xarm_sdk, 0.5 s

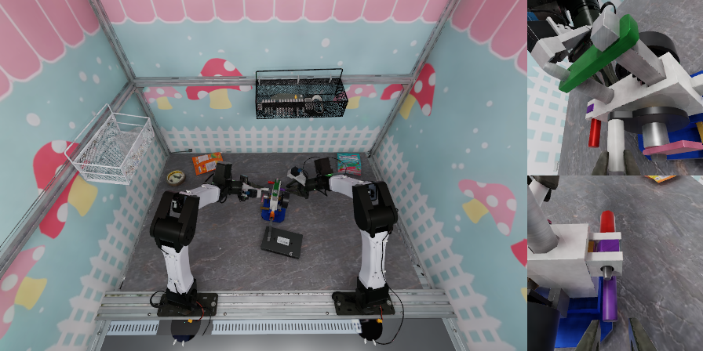R 450 -74 68, 16 86 -49, 98 -20 -2, 24. L 414 53 118, 19 -91 -36, -70 13 -70, 12. Camera -125 46 876, 63 -1 -78, -1 -100 0
right.set_servo_cartesian([450.4, -73.6, 67.8, -177.5, -60.7, 76.5])
right.set_gripper_position(221)
left.set_servo_cartesian([414.4, 53.3, 118.4, -116.9, -37.9, -150.9])
left.set_gripper_position(105)

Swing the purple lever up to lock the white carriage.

right.set_servo_cartesian([452.2, -60.6, 61.5, -177.6, -60.7, 76.8])
right.set_gripper_position(220)
left.set_servo_cartesian([414.4, 53.3, 118.5, -116.9, -37.8, -150.9])
left.set_gripper_position(0)
